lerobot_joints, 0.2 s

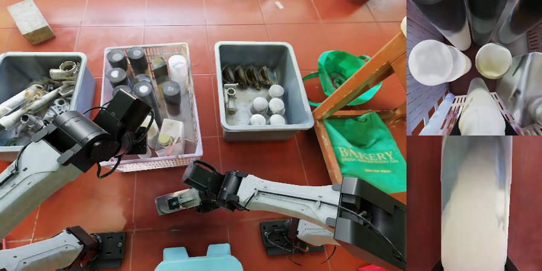R joints 63 92 45 -22 -9 -40, 126 -6 19, 2 38 -92, 97 22 12, 46. L joints -39 81 76 -66 -15 -35, 265 153 194, 41 1 -91, -3 -100 -3, 34. Camera 45 -1 717, 39 -6 -92, -6 -100 4
{"right_j1.pos": 62.8, "right_j2.pos": 92.5, "right_j3.pos": 45.0, "right_j4.pos": -21.7, "right_j5.pos": -8.5, "right_j6.pos": -39.8, "right_grip.pos": 48, "left_j1.pos": -39.1, "left_j2.pos": 80.8, "left_j3.pos": 75.6, "left_j4.pos": -65.9, "left_j5.pos": -15.4, "left_j6.pos": -34.7, "left_grip.pos": 36}

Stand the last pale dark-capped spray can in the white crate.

{"right_j1.pos": 62.7, "right_j2.pos": 89.4, "right_j3.pos": 48.4, "right_j4.pos": -25.9, "right_j5.pos": -9.3, "right_j6.pos": -39.0, "right_grip.pos": 0, "left_j1.pos": -38.6, "left_j2.pos": 80.9, "left_j3.pos": 68.9, "left_j4.pos": -59.8, "left_j5.pos": -13.9, "left_j6.pos": -34.1, "left_grip.pos": 0}
